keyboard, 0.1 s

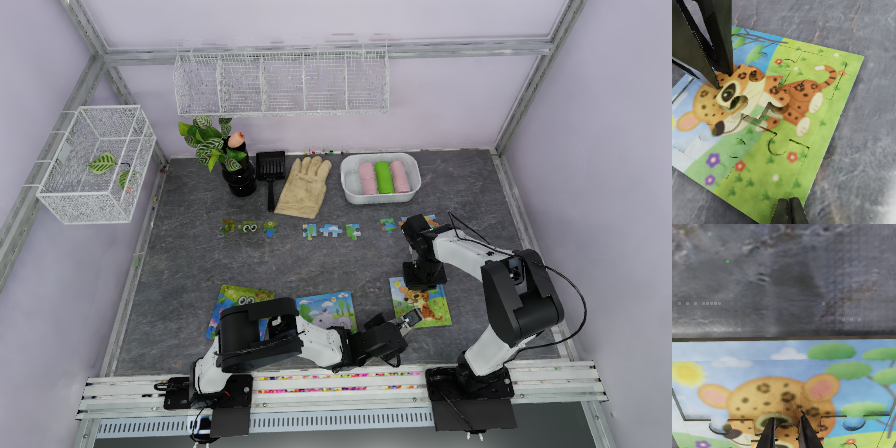R 221 944 394, 1 100 -3, 100 -1 7, 11. L 167 952 290, 65 57 49, 52 14 -84, 0. Camera 970, 0 85 53, 100 0 0

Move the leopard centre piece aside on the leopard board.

R> x7
